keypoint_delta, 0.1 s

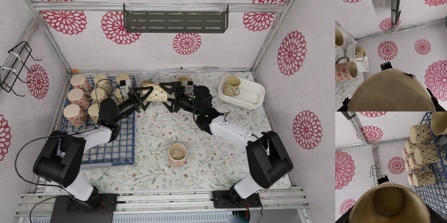R -14 651 494, -83 11 55, 3 99 -16, 78. L -65 651 490, 82 -11 56, 2 -98 -22, 76. Camera 913, 1 85 52, 100 -1 0

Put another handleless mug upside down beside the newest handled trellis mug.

R509499492495488498501514498 L489494501502543508500463493
